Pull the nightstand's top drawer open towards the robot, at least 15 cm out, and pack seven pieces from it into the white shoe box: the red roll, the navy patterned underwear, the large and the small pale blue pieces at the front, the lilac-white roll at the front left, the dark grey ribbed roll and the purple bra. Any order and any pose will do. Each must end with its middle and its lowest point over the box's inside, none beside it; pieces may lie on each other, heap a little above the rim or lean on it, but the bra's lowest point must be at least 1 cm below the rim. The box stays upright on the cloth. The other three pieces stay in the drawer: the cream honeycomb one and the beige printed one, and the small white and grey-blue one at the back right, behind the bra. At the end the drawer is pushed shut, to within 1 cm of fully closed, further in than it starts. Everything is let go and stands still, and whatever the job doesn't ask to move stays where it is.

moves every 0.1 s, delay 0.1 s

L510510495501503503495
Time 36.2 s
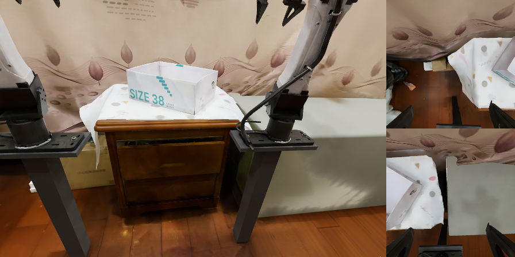C530 R563494424493588547599499515092 L389492408490586551598501518092

L520519490502507506495
L528523484503509509500
L520513485504506508500
L518514484503506509495
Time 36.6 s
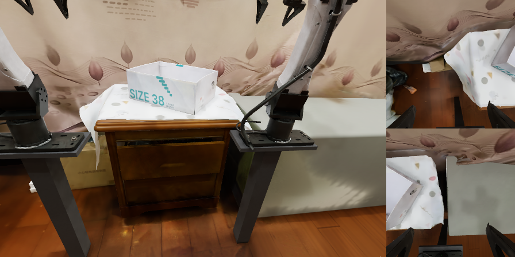C530 R563494424493588547599499515092 L398500404491584553600507507087

L520519485503506509495
L524524482503508510500
L516516486503504508500
L514515486503503509495
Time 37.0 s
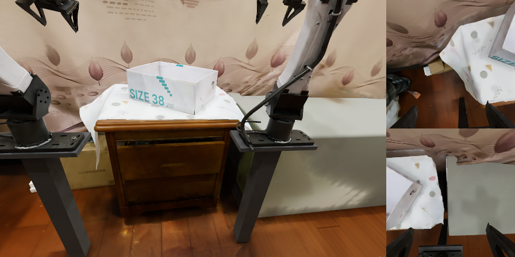C530 R563494424493588547599499515092 L407508398490582556599515496083

L517518487503504510495
L521522483503506511500
L513514488504502508500
L511514489505501508495
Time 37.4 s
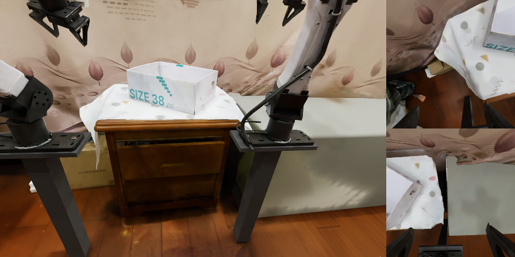C530 R563494424493588547599499515092 L415516391489581557596525484078

L515517488505502509495
L520521485505504510500
L512514490505500508500
L510514490505499507495
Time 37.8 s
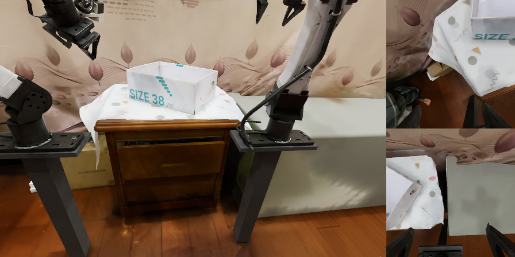C530 R563494424493588547599499515092 L424524386488579560591534474074

L513517488505501508495
L518522485504503509500
L512516490505500507500
L513516491505500507495
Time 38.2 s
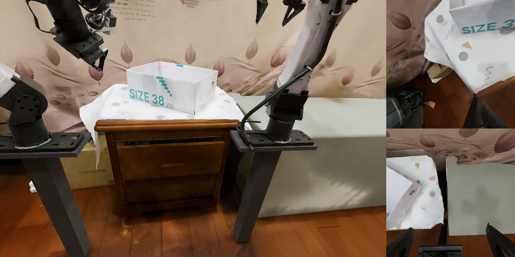C530 R563494424493588547599499515092 L431531380486577562585542467069

L517518490505502507495
L522522487505505508500
L515516491504502506500
L515516492504502505495
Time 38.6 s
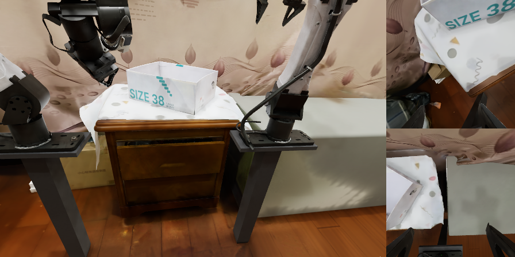C530 R563494424493588547599499515092 L437538375484575564577550461065

L520518491504504505495
L526523488504507507500
L519517492504505505500
L519517492503505505495
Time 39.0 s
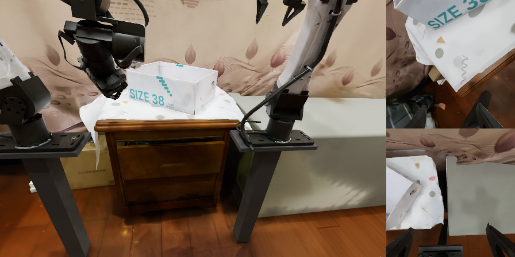C530 R563494424493588547599499515092 L445547370482573566569557455060

L523520492503507505495
L528525489503509507500
L521517493503507506500
L522516494502507505500
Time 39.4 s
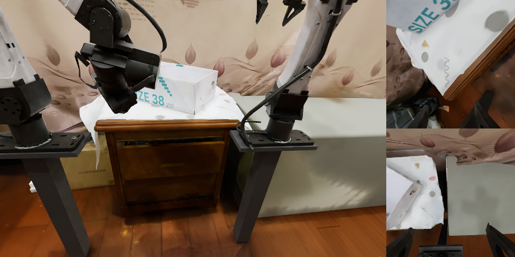C530 R563494424493588547599499515092 L451556366481571568559564450055

L529517494502508504500
L535522492501510506500
L528515494501509505500
L528516495501510505500
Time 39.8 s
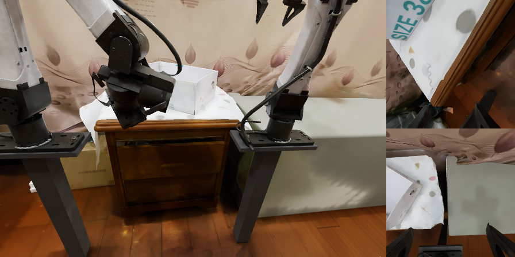C530 R563494424493588547599499515092 L459564363481570569551567446055

L532519496501511506500
L536525495500512508500
L527518497501510507500
L528518500501511506500
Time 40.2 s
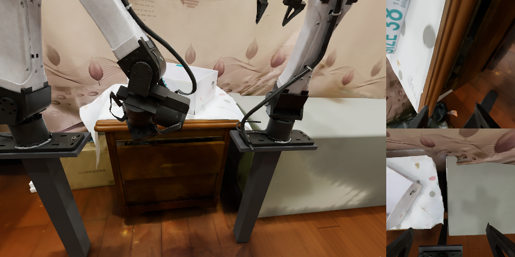C530 R563494424493588547599499515092 L466572361483570570542569441055

L531521502500512506500
L533525504500513508500
L525519504501511508500
L522516508501511508500
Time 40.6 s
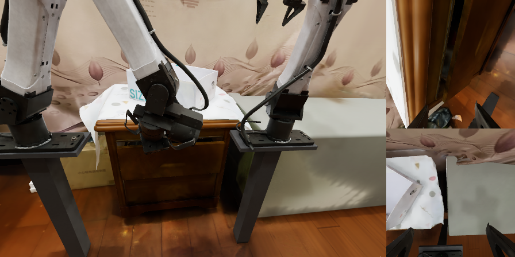C530 R563494424493588547599499515092 L474582360485570570530571436055

L520513510501510506500
L518512512501509505500
L514509513502507505500
L513507512502506505500
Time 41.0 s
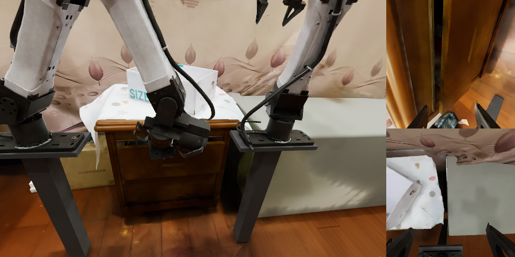C530 R563494424493588547599499515092 L479587362488570570521571433055

L512505510502505504500
L511505509502504503500
L511504509502504502500
L511504509502504502500
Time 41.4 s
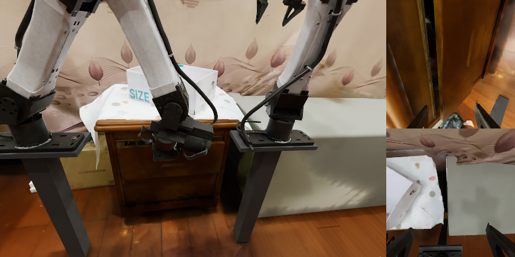C530 R563494424493588547599499515092 L480589363488570570516571432055

L510504509502503502500
L509503508502503502500
L507501507
L506499506
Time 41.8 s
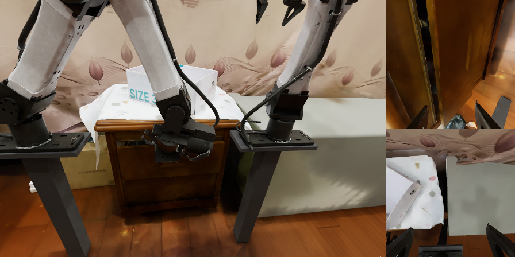C530 R563494424493588547599499515092 L482591364488570570512571431055

L506498506
L506498505
L506499505
L504499504
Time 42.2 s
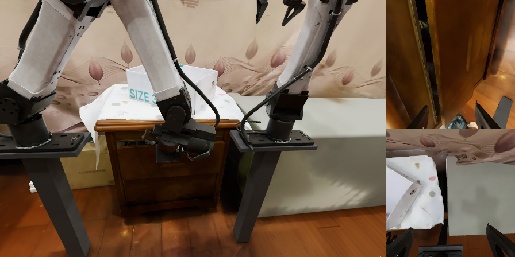C530 R563494424493588547599499515092 L483591364489569571512572432055

L502499503
L501499502
hold
hold
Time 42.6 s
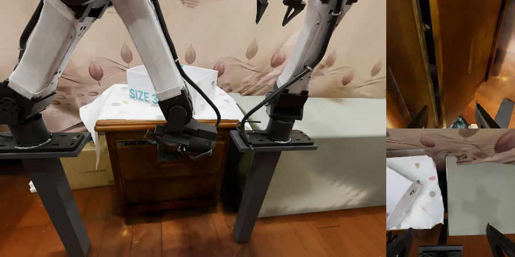C530 R563494424493588547599499515092 L483591365489569572512573432055

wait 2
L499508507
L497516514499499499500
L493519518
L487519517499500504500
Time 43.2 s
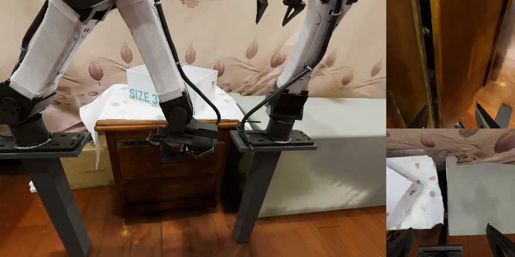C530 R563494424493588547599499515092 L486594368491569572516572432055

L486518514500502505500
L486517512500502505500
L486516512500502506500
L486516512499501505500
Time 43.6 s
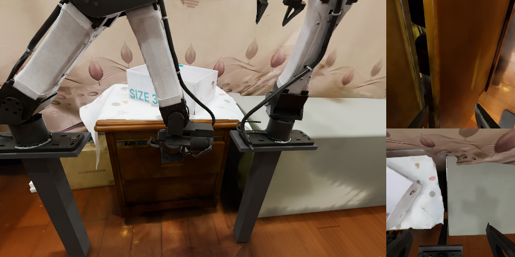C530 R563494424493588547599499515092 L485599374491569572517572433055

L489513502495501504500
L491511491490502503500
L496508475484502500500
L498506465478501499500
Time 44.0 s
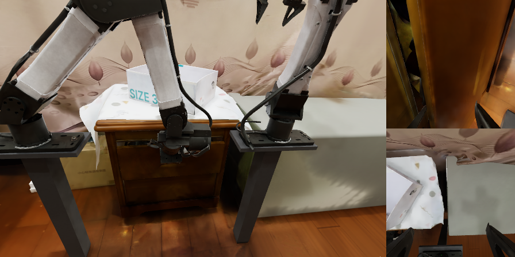C530 R563494424493588547599499515092 L483602376490571570514571431055

L501505453472500496500
L505505440466500494500
L507505432465500494500
L508505425465501494500
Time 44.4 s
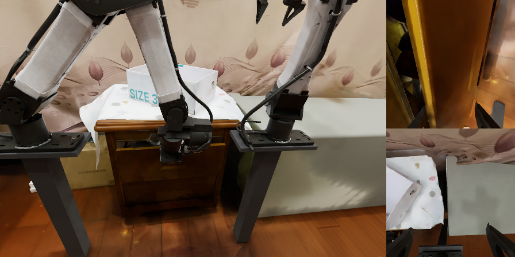C530 R563494424493588547599499515092 L484601368491582557516557420055

L508506430468500494500
L508506429469500494500
L508506426470499495500
L508505422470499496500
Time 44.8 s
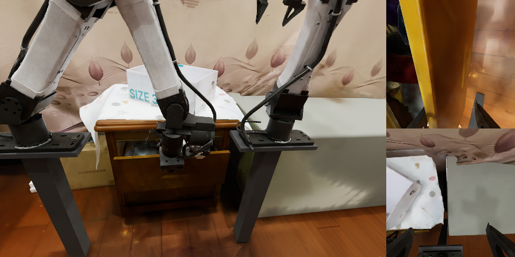C530 R563494424493588547599499515092 L486600356495590544517544412055

L507505431472499496500
L506505429474499497500
L507503429477499498500
L509500426480499498500
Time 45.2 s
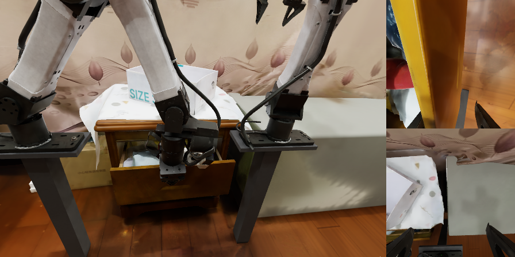C530 R563494424493588547599499515092 L488601343497595532518532407056

L507501436482499498500
L507501437484499499500
L506502438485499500500
L507502435487499500500
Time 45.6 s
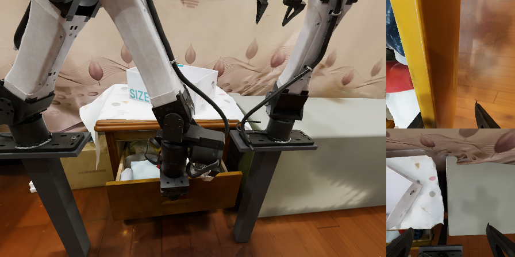C530 R563494424493588547599499515092 L491600331499597525518525405055

L506502440487499500500
L505502447487499500500
L503501457488498500500
L500500465490499501500
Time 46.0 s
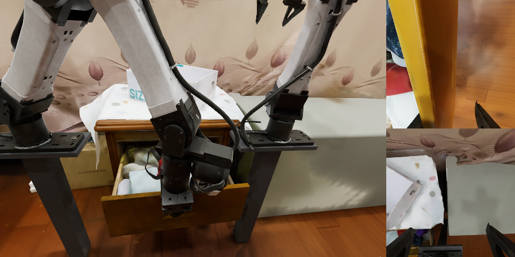C530 R563494424493588547599499515092 L493600319500598522518522404055

L497496482491499501500
L494492493491500501500
L493477496492492500500
L492461497494485499500
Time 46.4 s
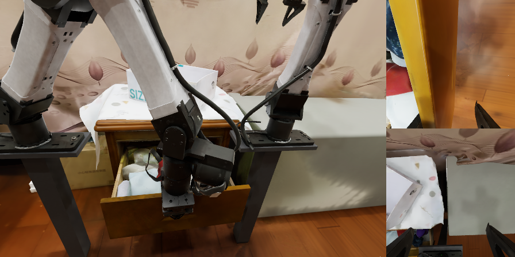C530 R563494424493588547599499515092 L493600319499598520520520404055

L497456501497479495500
L500460503499475492500
L498471506501472493500
L494477510503471494500
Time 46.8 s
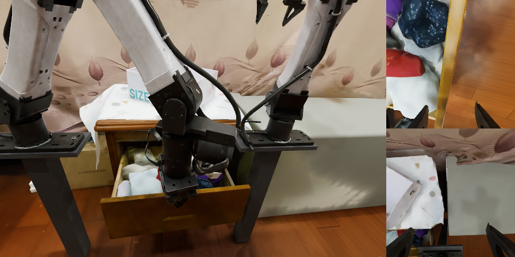C530 R563494424493588547599499515092 L494589320500598519540518410055

L494481512504470494506
L495482514504470493506
L494483515504470493506
L493484515505470493500
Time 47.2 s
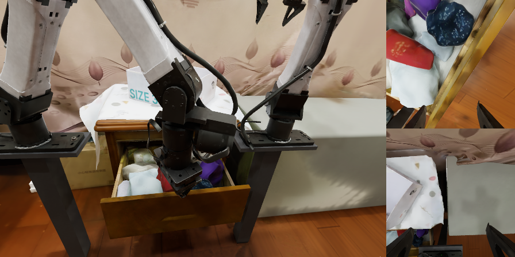C530 R563494424493588547599499515092 L495586325500597524564518426062

L492485515505471493500
L492485515505471493500
L492485516505471493505
L493485516505470492506
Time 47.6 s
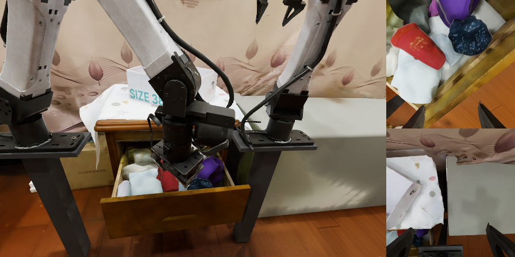C530 R563494424493588547599499515092 L495584331499596529583517447066

L493485515505470492506
L492484515505470492500
L493484514505472492500
L495485512504475493500
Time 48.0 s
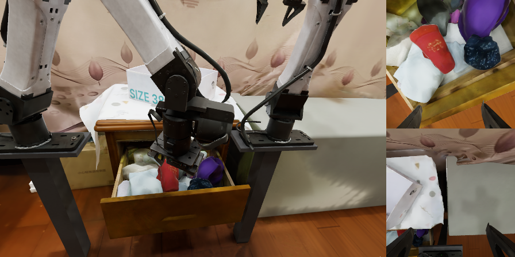C530 R563494424493588547599499515092 L494581337496594534595514473072

L496485510503478493500
L498485509503480493505
L500485508503482493505
L501484508503482493500
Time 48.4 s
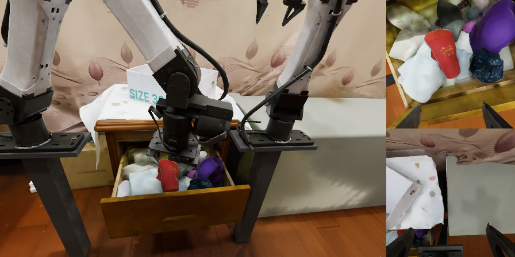C530 R563494424493588547599499515092 L492581341492593536599512490075

L502485506503485493500
L502486504502490494500
L501488501501494496500
L500488500500496497500
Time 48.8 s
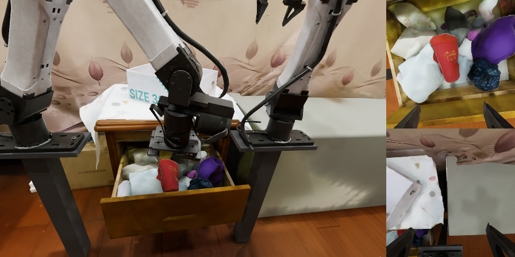C530 R563494424493588547599499515092 L492579343491592538600508503076

L500488500499497497500
L501488500499498497500
L501490499
L500495499
